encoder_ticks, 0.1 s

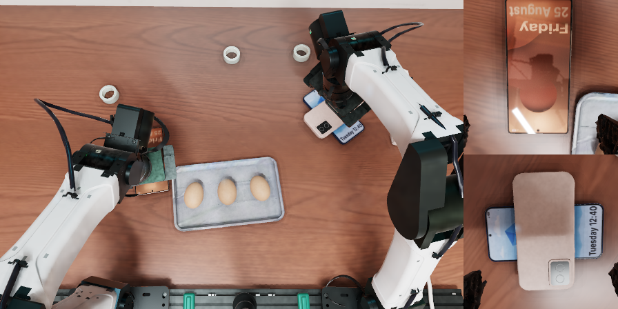R joints 14 118 95 -58 17 63, 427 -203 102, 20 -27 -94, -78 -62 1, 96. L joints -13 79 45 -39 -7 -21, 274 219 82, 30 7 -95, 18 -98 -1, 95. Camera 64 35 785, 32 -1 -95, 0 -100 1
2208,3394,3126,1383,2241,2769,96,1900,2944,2561,1602,1973,1809,95

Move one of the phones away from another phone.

2202,3405,3130,1390,2245,2772,96,1899,2955,2578,1604,1974,1801,95
